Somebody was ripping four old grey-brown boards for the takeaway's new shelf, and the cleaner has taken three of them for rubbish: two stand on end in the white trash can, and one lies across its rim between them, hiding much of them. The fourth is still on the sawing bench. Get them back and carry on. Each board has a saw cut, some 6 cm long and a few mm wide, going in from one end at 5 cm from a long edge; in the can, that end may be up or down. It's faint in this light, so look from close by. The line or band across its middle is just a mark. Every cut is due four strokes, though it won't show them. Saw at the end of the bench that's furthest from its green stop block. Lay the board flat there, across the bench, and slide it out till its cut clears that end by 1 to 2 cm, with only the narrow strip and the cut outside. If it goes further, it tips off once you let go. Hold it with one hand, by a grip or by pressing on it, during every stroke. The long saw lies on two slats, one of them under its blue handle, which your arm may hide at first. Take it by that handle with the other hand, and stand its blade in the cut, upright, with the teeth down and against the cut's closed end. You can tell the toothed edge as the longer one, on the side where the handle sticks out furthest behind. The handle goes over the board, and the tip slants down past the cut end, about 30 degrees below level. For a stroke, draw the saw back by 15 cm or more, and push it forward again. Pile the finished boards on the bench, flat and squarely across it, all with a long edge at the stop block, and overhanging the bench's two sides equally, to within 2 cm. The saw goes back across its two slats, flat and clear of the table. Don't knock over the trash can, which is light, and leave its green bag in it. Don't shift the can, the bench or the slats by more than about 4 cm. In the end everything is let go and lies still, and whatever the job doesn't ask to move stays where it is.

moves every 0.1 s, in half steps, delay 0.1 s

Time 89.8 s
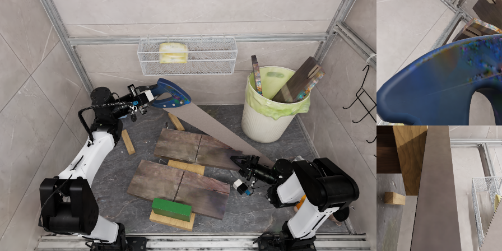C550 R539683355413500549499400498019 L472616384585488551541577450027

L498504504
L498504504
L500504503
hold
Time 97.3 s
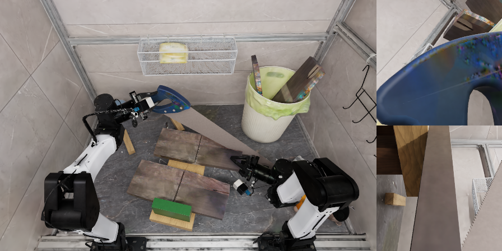C550 R539683354413500549499400498019 L470623385586489550540576449026

L384414523488510505490
L383422535481508503490
L384432545476504500490
L380434549475502499490
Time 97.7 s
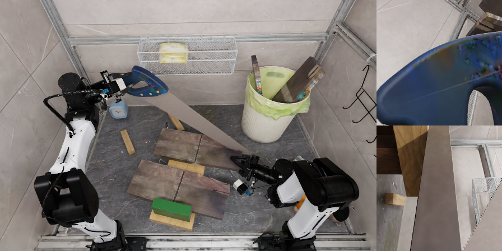C550 R539683355413500549499400498019 L449600388587490548534582454027

L395448545479498497490
L413462543483496496490
L443490538486494496490
L461508537490494495490
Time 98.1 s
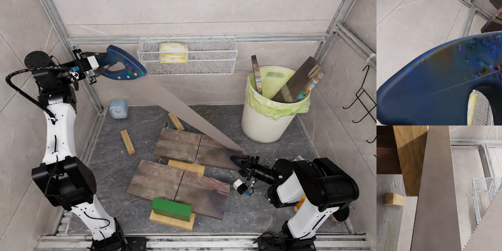C550 R539683355413500549499400498019 L437589390587492548532583455027

L490536533493490493490
L508554530496488493490
L545586524498486491490
L577592509503486492490
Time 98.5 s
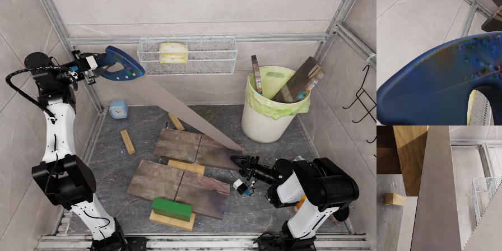C550 R539683355413500549499400498019 L437593392587492550535581452026

L604590496507488493490
L605582492509486492490
L604586493503486492490
L604594496499486490490
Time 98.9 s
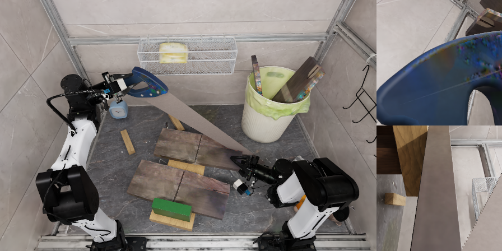C550 R539683355413500549500400499019 L456609388587489549537580453027

L588584499495490491490
L571570501491492492490
L537544502489496497490
L517528501489500499490
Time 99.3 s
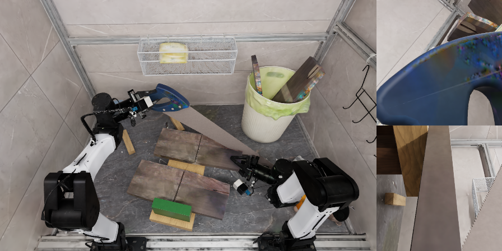C550 R539683355413500549500400499019 L472623385586487549540578451026

L486502502489504499490
L466490504486506502490
L429458510484508503490
L397430517486510505490
